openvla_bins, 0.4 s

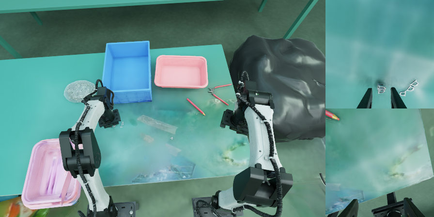R 284 83 761, 1 45 90, 93 32 -17, 59. L -256 84 945, 3 45 89, 94 -30 12, 25. Camera 899, -2 -44 -90

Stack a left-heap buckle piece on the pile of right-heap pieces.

128 128 128 128 128 128 164 129 112 107 145 133 139 69
